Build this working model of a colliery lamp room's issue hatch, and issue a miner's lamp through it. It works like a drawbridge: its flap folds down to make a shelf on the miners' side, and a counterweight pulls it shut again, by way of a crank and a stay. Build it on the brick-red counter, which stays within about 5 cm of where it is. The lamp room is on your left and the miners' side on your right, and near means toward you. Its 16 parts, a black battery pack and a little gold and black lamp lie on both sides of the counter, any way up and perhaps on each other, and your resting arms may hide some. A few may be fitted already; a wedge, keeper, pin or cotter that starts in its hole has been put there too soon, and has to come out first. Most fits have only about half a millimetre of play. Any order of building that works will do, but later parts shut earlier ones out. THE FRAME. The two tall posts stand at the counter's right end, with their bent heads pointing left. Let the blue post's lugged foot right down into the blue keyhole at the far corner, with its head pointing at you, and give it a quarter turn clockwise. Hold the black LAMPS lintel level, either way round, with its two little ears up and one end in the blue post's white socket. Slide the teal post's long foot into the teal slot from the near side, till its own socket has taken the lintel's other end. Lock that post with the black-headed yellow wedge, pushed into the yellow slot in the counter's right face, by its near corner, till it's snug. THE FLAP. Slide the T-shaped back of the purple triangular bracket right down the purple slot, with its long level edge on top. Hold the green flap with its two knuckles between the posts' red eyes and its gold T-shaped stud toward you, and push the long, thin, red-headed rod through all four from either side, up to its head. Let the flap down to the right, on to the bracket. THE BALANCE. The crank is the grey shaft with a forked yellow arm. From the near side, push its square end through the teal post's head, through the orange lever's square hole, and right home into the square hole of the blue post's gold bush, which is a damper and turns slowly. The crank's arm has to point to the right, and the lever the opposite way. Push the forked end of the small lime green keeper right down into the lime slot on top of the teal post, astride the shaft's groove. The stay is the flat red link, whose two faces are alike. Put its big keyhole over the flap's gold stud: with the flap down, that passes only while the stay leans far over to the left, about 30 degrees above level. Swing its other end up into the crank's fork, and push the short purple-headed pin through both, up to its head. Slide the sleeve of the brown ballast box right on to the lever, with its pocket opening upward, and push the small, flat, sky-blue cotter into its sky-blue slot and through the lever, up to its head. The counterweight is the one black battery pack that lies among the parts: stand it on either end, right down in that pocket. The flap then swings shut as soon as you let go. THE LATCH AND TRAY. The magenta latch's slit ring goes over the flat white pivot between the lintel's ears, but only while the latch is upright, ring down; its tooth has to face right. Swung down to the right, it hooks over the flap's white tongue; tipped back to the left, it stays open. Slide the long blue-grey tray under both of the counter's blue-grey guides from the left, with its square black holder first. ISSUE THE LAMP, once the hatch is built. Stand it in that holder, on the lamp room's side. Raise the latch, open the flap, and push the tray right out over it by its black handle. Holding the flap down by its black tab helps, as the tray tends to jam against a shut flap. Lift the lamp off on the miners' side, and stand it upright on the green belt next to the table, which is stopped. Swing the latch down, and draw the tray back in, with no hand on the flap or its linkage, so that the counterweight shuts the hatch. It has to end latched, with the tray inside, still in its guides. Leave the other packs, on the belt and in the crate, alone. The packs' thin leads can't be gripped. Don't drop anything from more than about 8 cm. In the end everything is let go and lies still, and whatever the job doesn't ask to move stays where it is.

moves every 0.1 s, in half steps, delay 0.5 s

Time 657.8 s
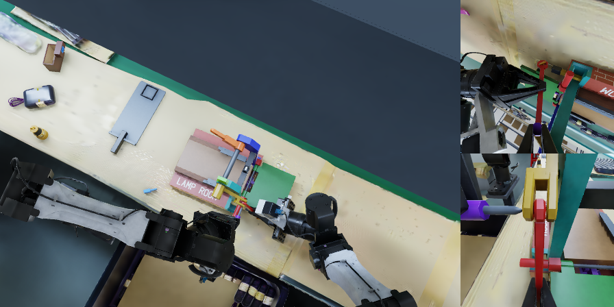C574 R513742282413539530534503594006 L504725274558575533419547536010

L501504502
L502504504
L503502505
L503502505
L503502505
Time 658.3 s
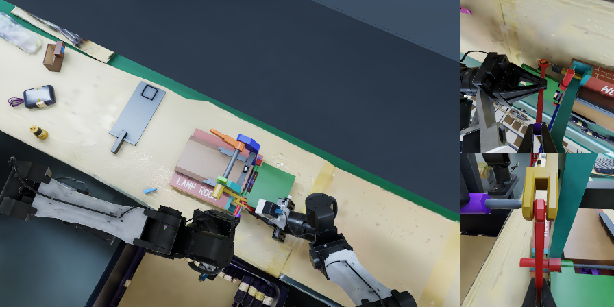C574 R513742282413539530534503594006 L504724275558575531420548536010

L504502505
L503502505
L503502505
L502502504
L502502504
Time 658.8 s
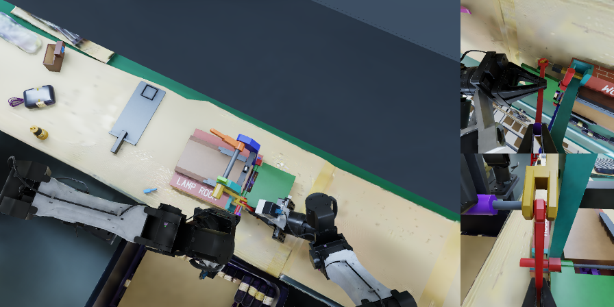C574 R513742282413539530534503594006 L505724276558575530420548536010

hold
L502500504
hold
hold
hold
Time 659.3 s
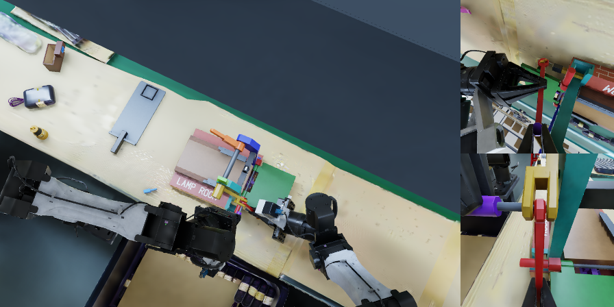C574 R513742282413539530534503594006 L505725276559575530420548537010

R500500500500500500516
R500500500500500500516
R500500500500500500513
hold
R509498500
R514496497
R522492494
R525488492
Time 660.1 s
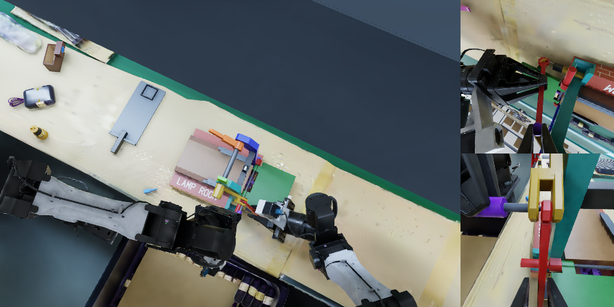C574 R513742282413539529533503594020 L505725277559575530420548536010

R518486491
R511484490
R505486491
R505490493
R504490494
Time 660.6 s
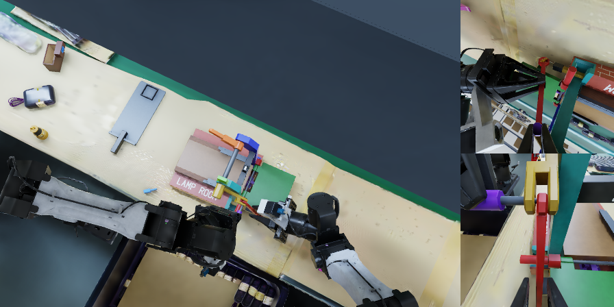C574 R516743282413539529534505594020 L505725277559575530420548536010

R505488496
R503490496
R502492499
hold
hold
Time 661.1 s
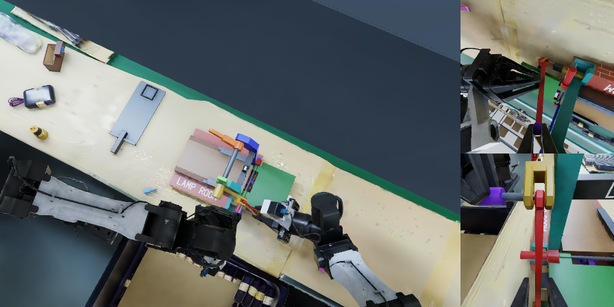C574 R516742281413539529533505594020 L505725277559575530420548536010

hold
L502500508
L503500512
L504500513499500498491
L507500519
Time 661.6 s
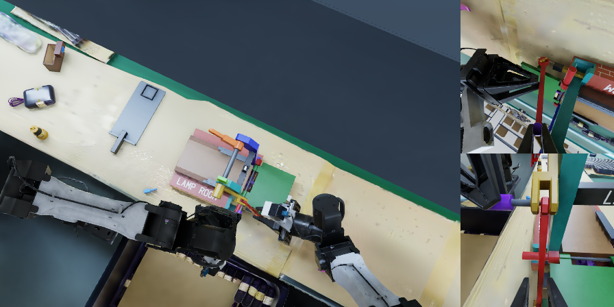C574 R517741281413539530533503594020 L505725277559575530420548536010

L509500522498498496491
L510498524
L507496519
L505496511
L504498507
L503498505
L503498505
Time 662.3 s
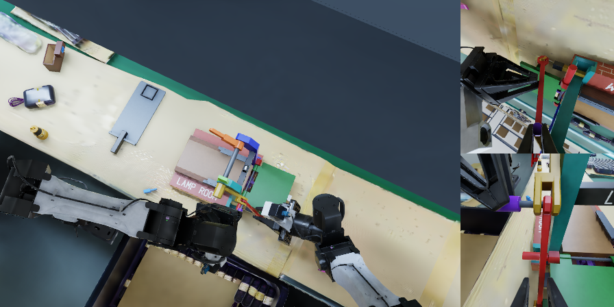C574 R517741281413539530533503594020 L506725279559575530420548536010

L504496503
L501496502
hold
hold
hold
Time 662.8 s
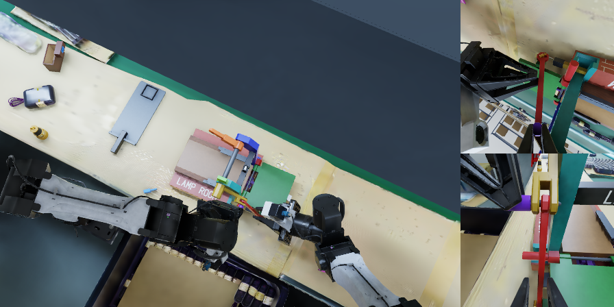C574 R517741281413539530533503594020 L507725280559575530420548536010

hold
R522490494 L500500500502500499516
R543480488499502498500 L498500501500500500516
R556456482499510498500 L498502501500500500513
R554442474499516498500 L497506499
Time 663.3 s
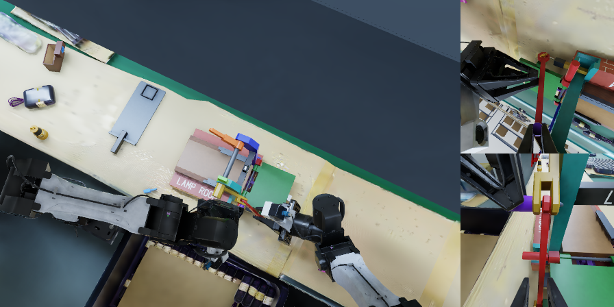C574 R517741281413539530533503594020 L507725280559575530420549536010

R555428462497526499500 L492500493
R563422460493536499500 L485492487
R575426463488548497500 L473480482
R580436468486554498500 L464470477
R576462469481552498500 L457462481497498504500
R572484474477548498500 L453462485495494504500
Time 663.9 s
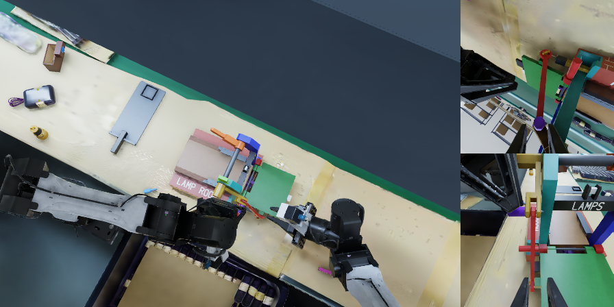C574 R526729278416537539541498591020 L507724280560574530421550536024

R564502480475542499500 L453466499490486503500
R557506484478538500500 L453472508487482502500
R539506492484528499500 L451478513486478503535
R521508498488518499500 L452480515483476502535
R512510505491510500500 L447480519480472501519
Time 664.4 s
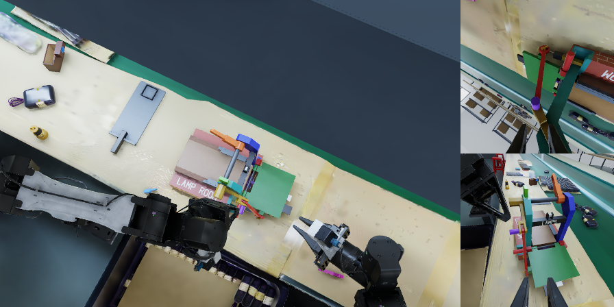C574 R540710271430535563565494575020 L501717280561573530421551535024

R508508507494506501500 L443478525479468499500
R505504506496504500500 L428476535473460495500
R505502506496504500500 L415476544470454493500
R504500507 L399484554463444489500
R503496505 L388498557460440491500
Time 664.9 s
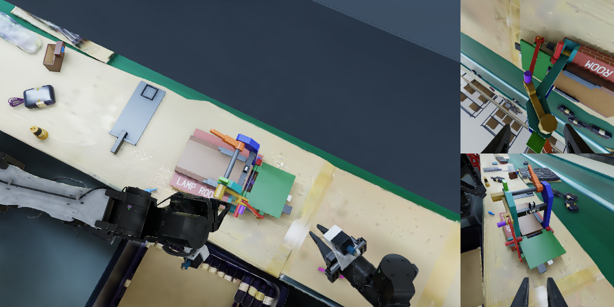C574 R547710268440540570576499565020 L492711283559574532419555522059

R503492505 L381520558457436490500
R500488504 L381532558455434486500
R499490503 L383546557455434484500
R499494503 L388550557455434480500
L397558557457436476500
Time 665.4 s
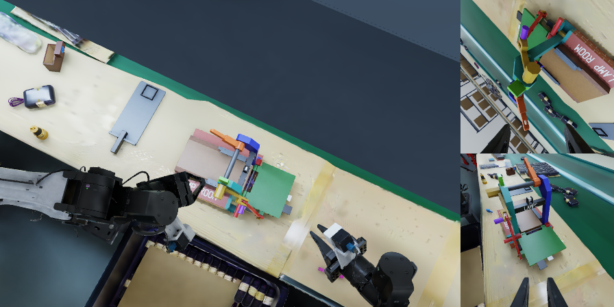C574 R547712268442542569577502564020 L476702294558572538426566488059

L403564556458438474500
L409570555461442470500
L421568556465446464500
L431570558469454459500
L439568561475460454500
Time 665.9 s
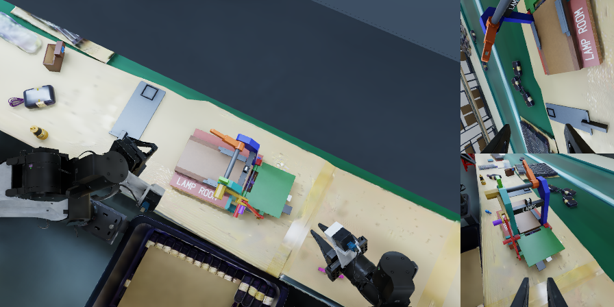C574 R548711268442542570577501564020 L451706311550571549456570443059

L447566568482468449500
L452562575487472446500
L454558587495474444500
L448556599500470445500
L440552609506466444500
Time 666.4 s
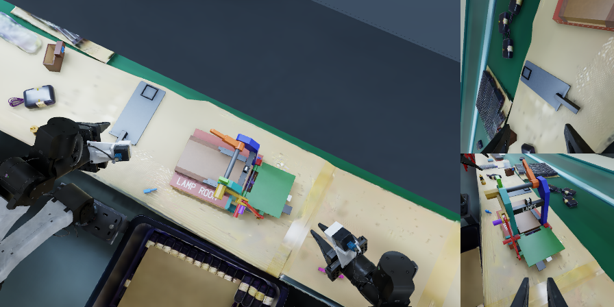C574 R548711269442542570577501564020 L424721327532573561512560421059

L428542622511458446500
L428530622516456450500
L431518618518458455500
L440504605521464461500
L445496598521466465500
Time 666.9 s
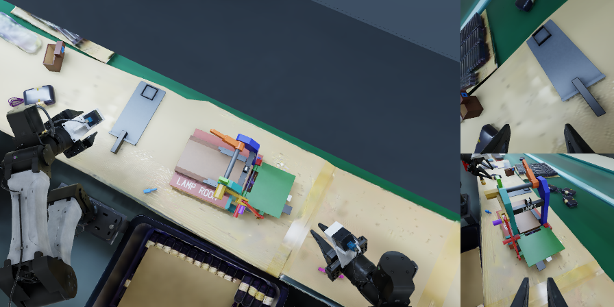C574 R548711269442542570577501564020 L405738342529571564556541428059

L449492592517470467500
L449488592516472470500
L448486590516472470500
L450490584515474471500
L455494576513476472500
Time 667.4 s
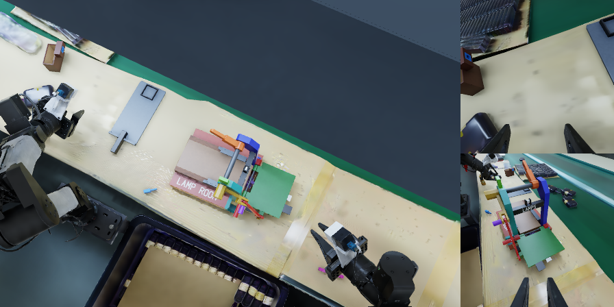C574 R548711269442542570577501564020 L390749360523564573584525451059

L456496570510476475500
L463496560509480478500
L466498554507482479500
L470500548506484479500
L475502544505486482500
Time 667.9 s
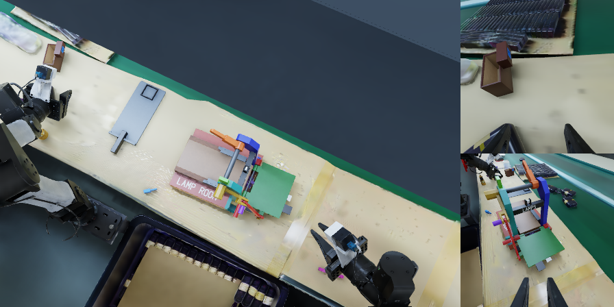C574 R548711269442542570577501564020 L378750374517556581594515471059

L476504543505486482500
L476506543503488483500
L484508532501492484500
L494508523501496488500
L502510513500498491500
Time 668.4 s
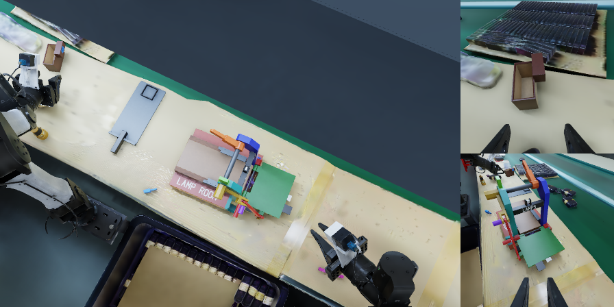C574 R548711269442542570577501564020 L371748383510551585598507484059

L505514511498500492500
L507514510498502492500
L509516509499504494500
L509512509499504494500
L510506506
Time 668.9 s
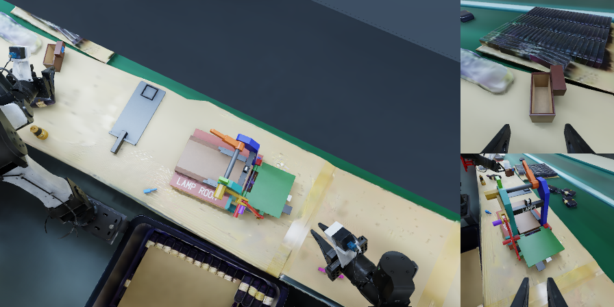C574 R548711269442542570577501564020 L367747387507549587600503491059

L507498505
L506496504
L505498502
L504502500
hold
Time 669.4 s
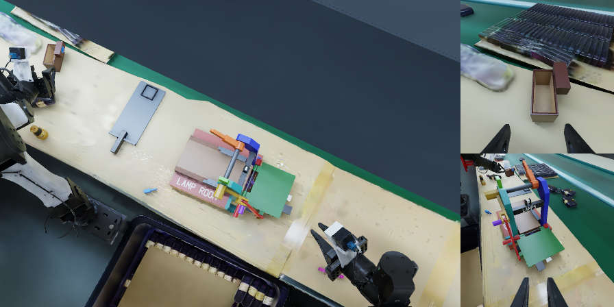C574 R548711269442542570577501564020 L366749387507550586600500492059

hold
hold
hold
hold
L508510507498502501500
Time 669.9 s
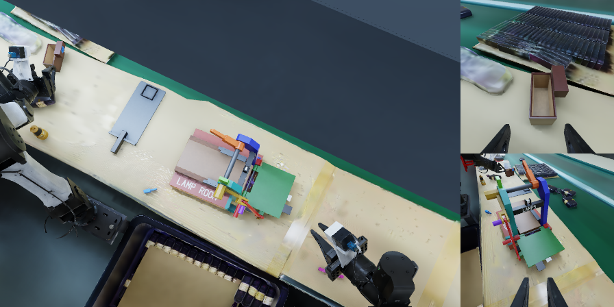C574 R548711269442542570577501564020 L367749388509549587600499490059

L514518515497504499500
L514522524
L507518528
L500512527
L494508525
L493508521
L491508518
L491506513
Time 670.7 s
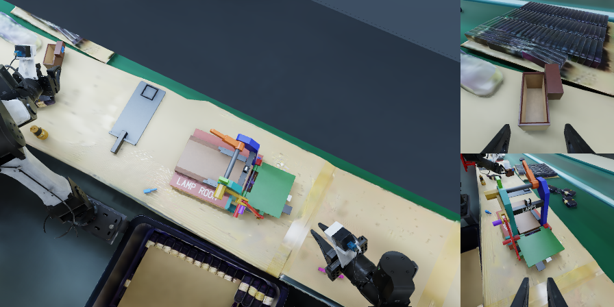C574 R548711269442542570577501564020 L370752391513550586599498487059

L492504511
L492502506
L491502504
L492502502
L492502502
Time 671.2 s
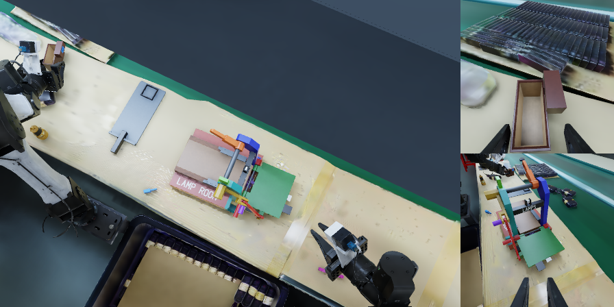C574 R548711269442542570577501564020 L371754395513549586599498486059

L492502502
L492502502
L494502501
L496502500
hold
hold
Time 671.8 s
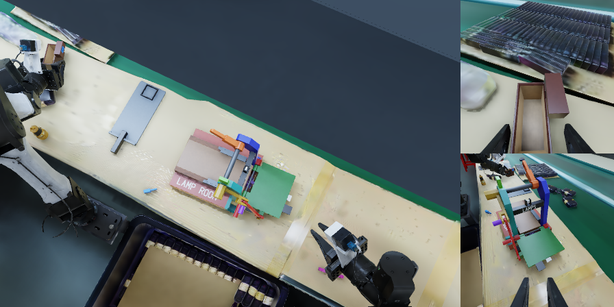C574 R548711269442542570577501564020 L371754396513549586599498487059

hold
hold
L502500499500502500460
L500500500500502500460
L500500500500502500460
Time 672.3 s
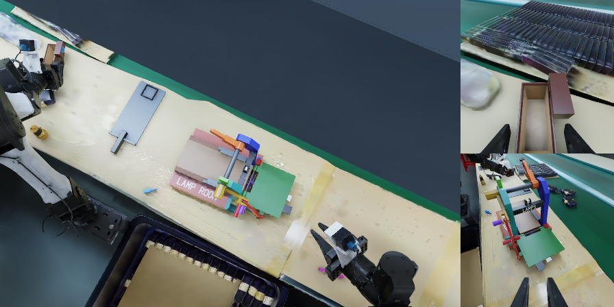C574 R548711269442542570577501564020 L370754396511550586599499488059

L502500499500502500469
L502500499500502500469
L502500499500502500469
hold
hold
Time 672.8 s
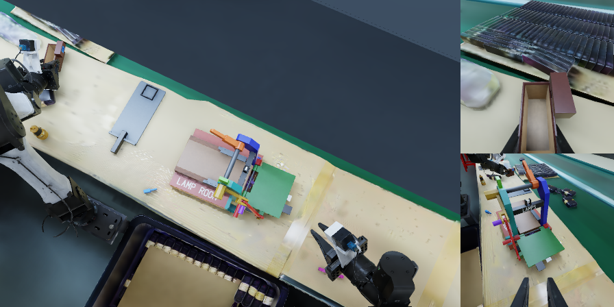C574 R548711269442542570577501564020 L370754396511550586599499489032

hold
hold
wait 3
L502476499
L502452499
L519436489499508503490
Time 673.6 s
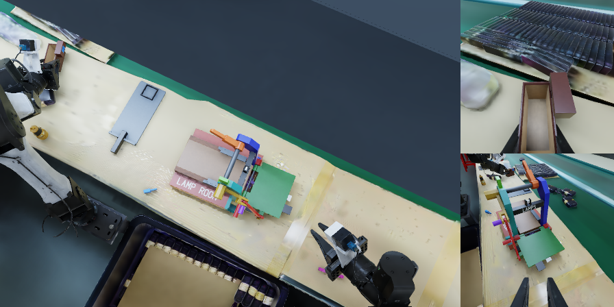C574 R548711269442542570577501564020 L370754396511549586599499488032

L535420481499516507490
L564412467499530512490
L587418455496540515490
L612418438493552517490
L629420426489560519490
L639422415487566520490
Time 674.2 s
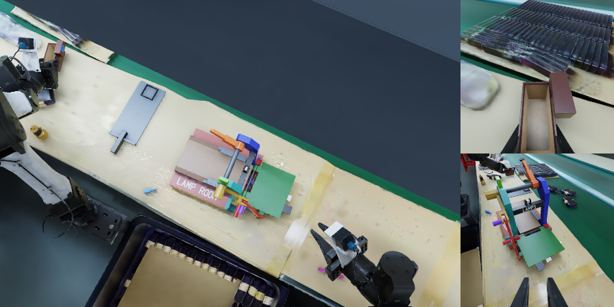C574 R548711269442542570577501564020 L371749395513551585599499485032

L643424410485570520490
L643434401483570520490
L643440397481570520490
L644448390479570521490
L642448386479570521490
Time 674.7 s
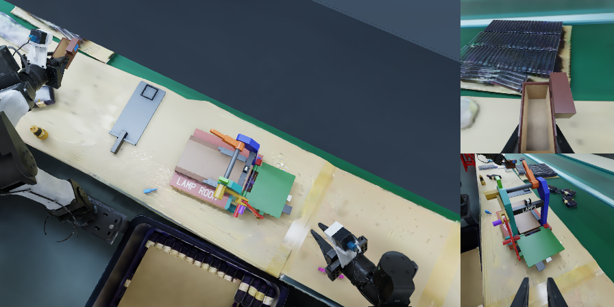C574 R548711269442542570577501564020 L391731387533555577589509456032

L639450383480570523490
L630454383481568525490
L625458383480568528490
L622464385481566529490
L617476389479564530490
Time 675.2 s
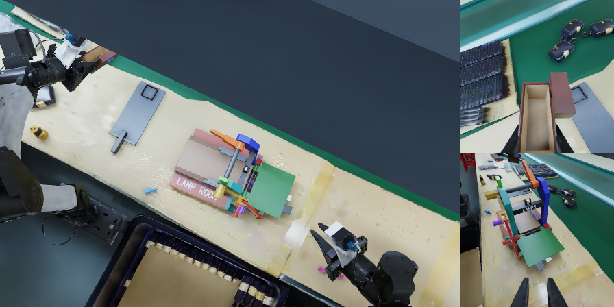C574 R548711269442542570577501564020 L420716373555565552557516419032

L612488392477564531490
L593494403480556532490
L580494412482550531490
L557498425485540528490
L544498434487534524490
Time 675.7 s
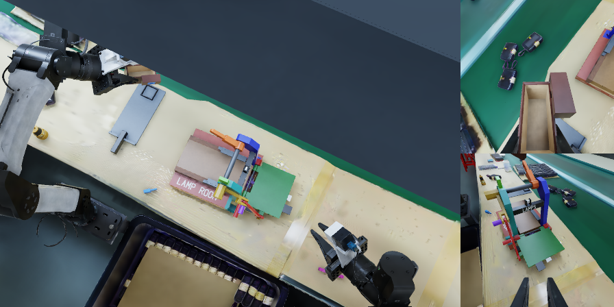C574 R548711269442542570577501564020 L451704354564575518508517402032

L529504446488526521490
L521504452489522519490
L513508463490516516490
L507512468494510514490
L503514474495504512490
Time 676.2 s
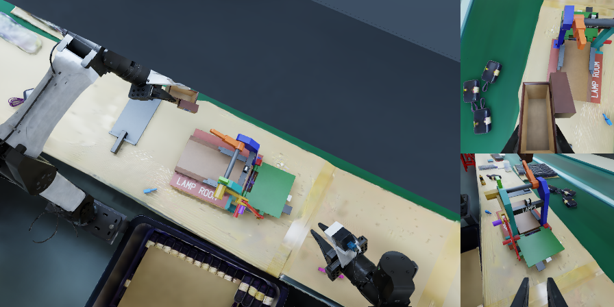C574 R548711269442542570577501564020 L473700341555583491471509405032

L503514479495502509490
L499512485495498509490
L495512489495496509490
L492510493495496507490
L490510494496496506490
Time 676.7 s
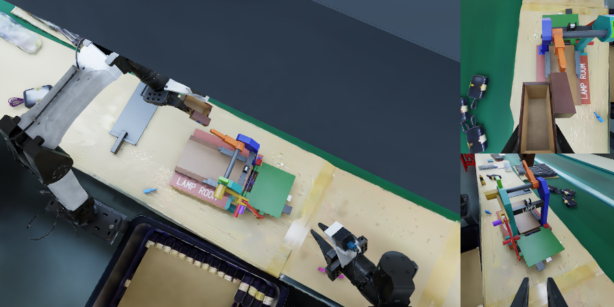C574 R548711269442542570577501564020 L479701335549585483459505409032

L490510494496496506490
L490510494496496506490
L492508493496496506490
L493504495497498504490
L495500494
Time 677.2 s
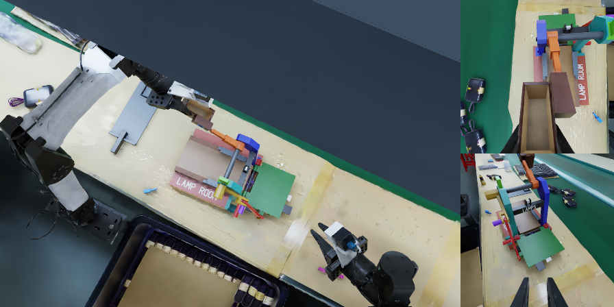C574 R548711269442542570577501564020 L480701334548586482458505409032

L495500494
L496498495
L497498495
L498496496
L499496498
L499494498
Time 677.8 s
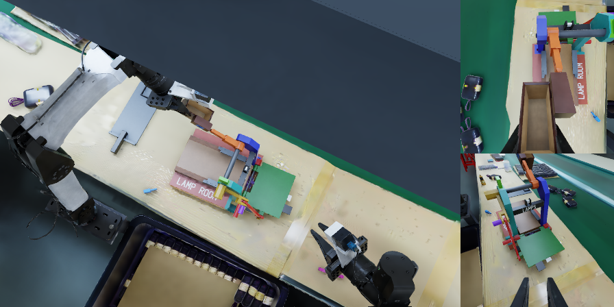C574 R548711269442542570577501564020 L479703334546587481459502409032

L499494498
L500494500
L500494500
L500494500
L500494500
L500496500
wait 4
L504500500501500497490
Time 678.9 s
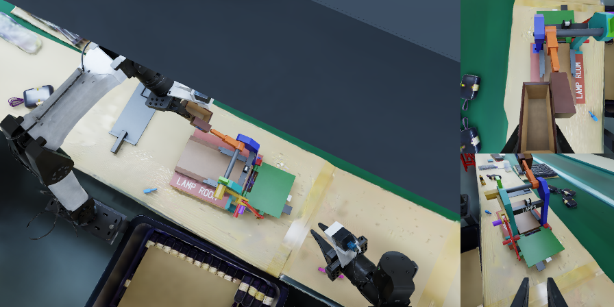C574 R548711269442542570577501564020 L479702333546587481459502409032

L509500500499500494490
L509500500499500494490
L509502500
L508502498
L508502498
L507502496
L505502497
L505502497
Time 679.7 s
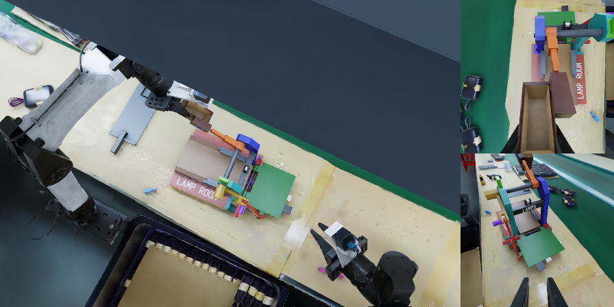C574 R548711269442542570577501564020 L479702334547586482459503409032

L505502497
L504502498
hold
L502500499
L504500498
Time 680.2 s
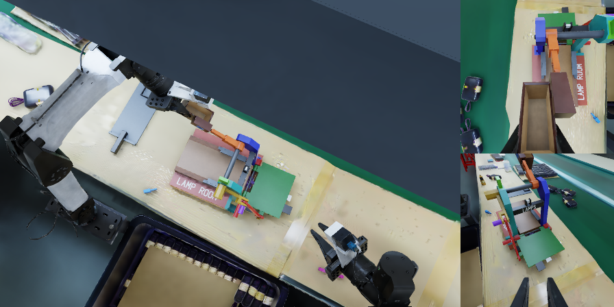C574 R548711269442542570577501564020 L479702333548586481459503409032

hold
hold
L502502499
hold
L504502498
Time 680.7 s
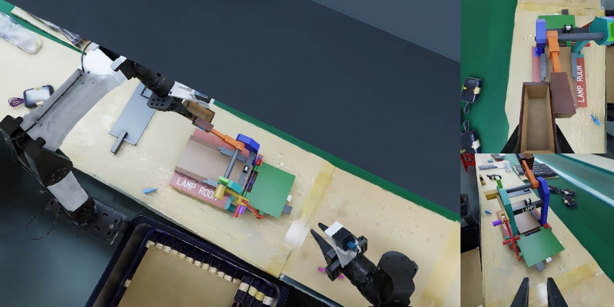C574 R548711269442542570577501564020 L480703333548585481459502409032

L504504498
L504504498
L504504500
L504504500
L504504500
L504506500
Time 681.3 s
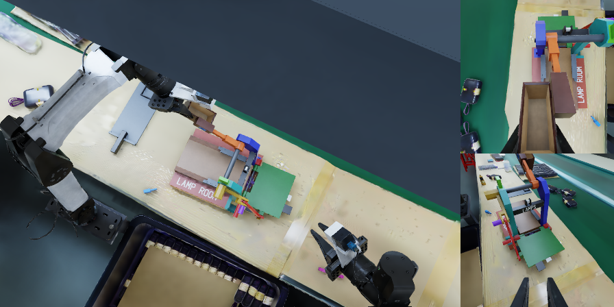C574 R548711269442542570577501564020 L481703333549585481459503409032

L504506500
L503506501
L501504502
hold
hold
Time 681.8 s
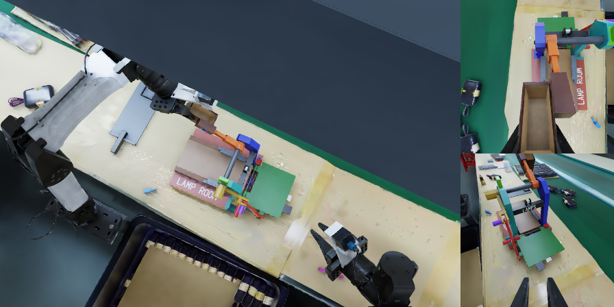C574 R548711269442542570577501564020 L482703332549585481459502409032

hold
L506504499
L513508496
L517510494
L520514495
L513512500
L513514500
L514514497
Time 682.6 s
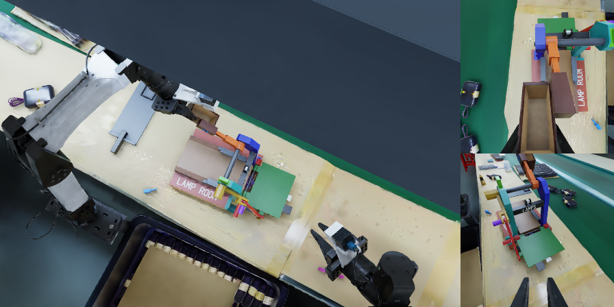C574 R548711269442542570577501564020 L483704331549585480459503409032

L516516497
L518516496
L520516495
L520516495
L516514497
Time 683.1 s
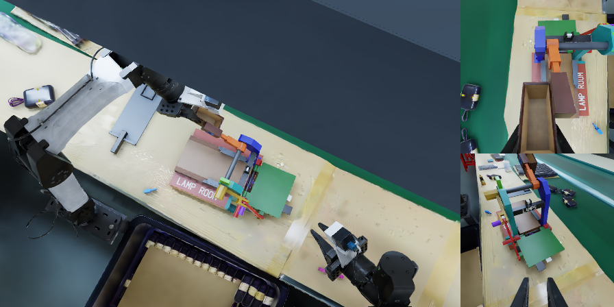C574 R548711269442542570577501564020 L485705331549585481460503409032

L513512498
L511512499
L509512500
L509510500
L507510501
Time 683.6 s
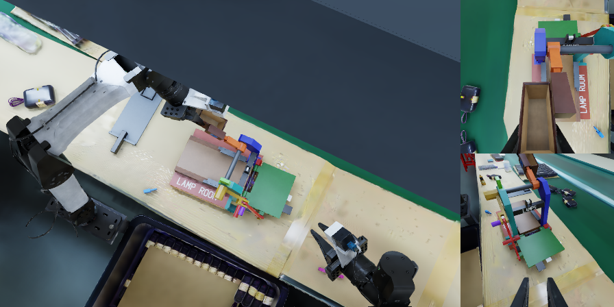C574 R548711269442542570577501564020 L487706330549585482460504408032

L507508501
L505508502
L501504502
hold
hold
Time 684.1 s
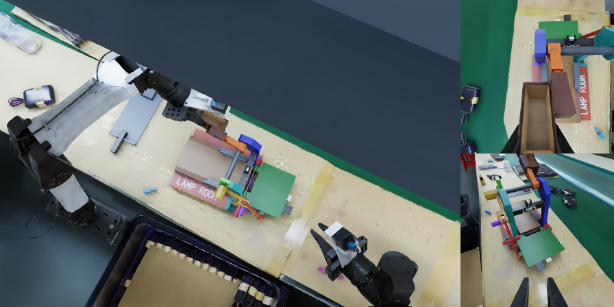C574 R548711269442542570577501564020 L488706329549585482460504409032

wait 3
L501500502500500500516
L501500502500500500516
L502500499500500500515
L500496500
L493484504
L486474507
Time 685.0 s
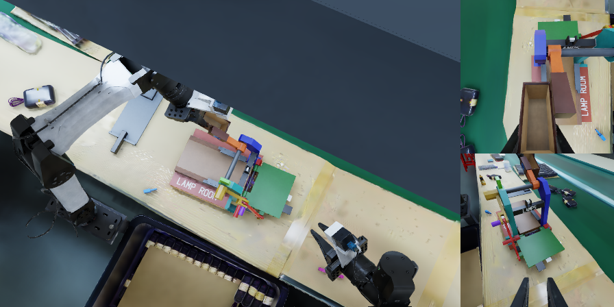C574 R548711269442542570577501564020 L489707329548585481459503409033

L478458509
L468448511
L461446508
L460450500
L452460479500496509490
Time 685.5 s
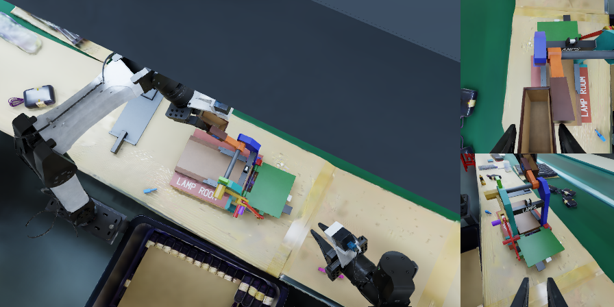C574 R548711269442542570577501564020 L489707329548585480459502409047

L444468463499490512490
L418480437500476518494
L390482420502464523500
L369500404505456524500
L361520403508452525500
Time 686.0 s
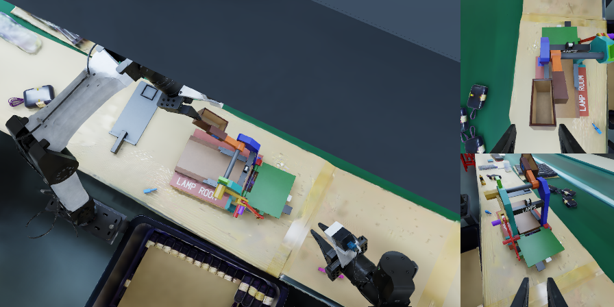C574 R548711269442542570577501564020 L485697332550584482461504408043

L366558412508450525500
L380580427510450524500
L398606445511452522500
L414620460511452519500
L433632477514456515500
